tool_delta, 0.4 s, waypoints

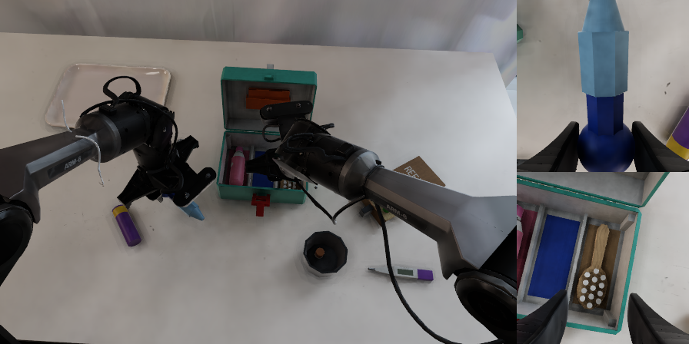R 67 589 353, 5 90 43, 99 -9 7, 45. L -168 625 325, -7 100 6, -66 0 -75, 37. Camera 693, 0 87 50, 100 -1 0

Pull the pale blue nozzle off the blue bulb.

R460488421526521474501 L503500498501501500463
